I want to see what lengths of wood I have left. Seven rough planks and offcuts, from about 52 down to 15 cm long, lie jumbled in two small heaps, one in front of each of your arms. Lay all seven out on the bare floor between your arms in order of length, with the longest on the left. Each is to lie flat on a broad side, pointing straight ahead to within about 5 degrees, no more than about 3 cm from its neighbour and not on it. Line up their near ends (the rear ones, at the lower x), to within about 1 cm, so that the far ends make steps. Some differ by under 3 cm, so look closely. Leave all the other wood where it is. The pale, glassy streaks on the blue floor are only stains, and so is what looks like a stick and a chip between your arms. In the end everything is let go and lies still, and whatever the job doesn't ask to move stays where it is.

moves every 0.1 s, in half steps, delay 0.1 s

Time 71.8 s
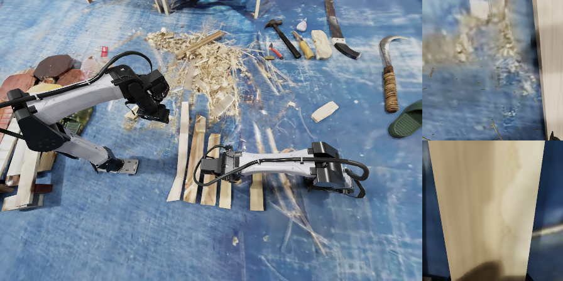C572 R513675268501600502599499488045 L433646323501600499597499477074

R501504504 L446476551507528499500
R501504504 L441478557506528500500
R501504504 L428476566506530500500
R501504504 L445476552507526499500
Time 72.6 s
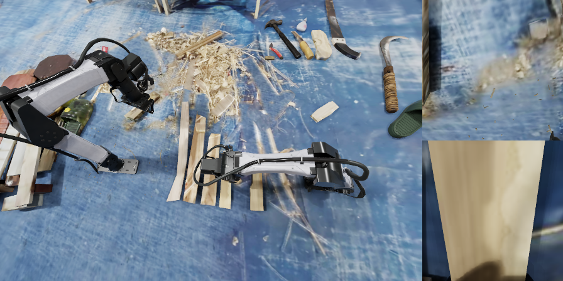C572 R513675268501600502599499488045 L414645340501600498591498458074

R501504504 L451486561507528501500
R501504504 L445488566507530501500
R501504504 L435490576507528501500
R501504504 L432502576507528501500
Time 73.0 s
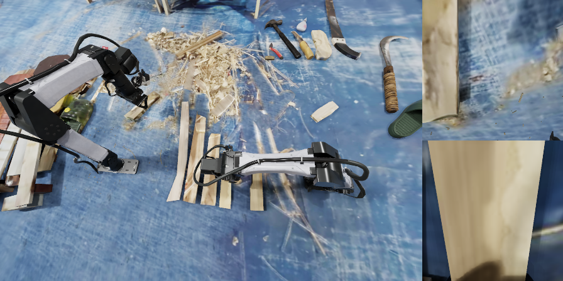C572 R513675268501600502599499488045 L407646346501600497587497450074

R501504504 L436510572507526501500
R501504504 L449508562510522501500
R501504504 L466514548510516501500
R501504504 L477516537510512501500
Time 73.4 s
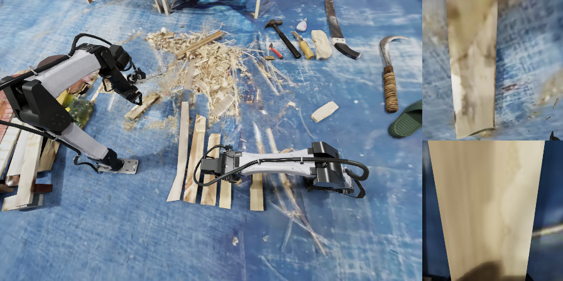C572 R513675268501600502599499488045 L397651356502600496581496442074

R501504504 L479524524506508503500
R501504504 L477524511500506506500
R501504504 L479522510500504506500
R501504504 L482516513
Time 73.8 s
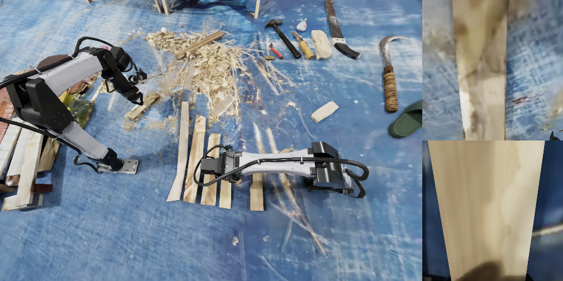C572 R513675268501600502599499488045 L397655358502600498579497439074

R501504504 L483516511
R503504506 L482514510
R501504504 L482512510
R501504504 L482512513
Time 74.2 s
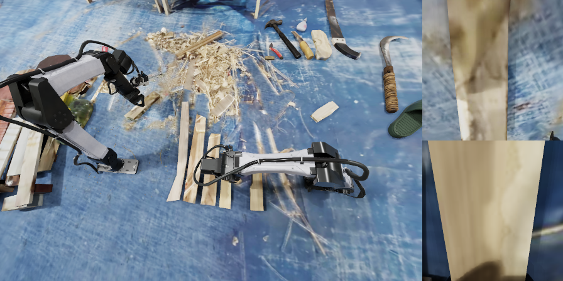C572 R513675268501600502599499488045 L397658358502600498579497439074

R501504504 L482512513
R501504504 L482508513
R501504504 L482502510
R501504504 L482498513
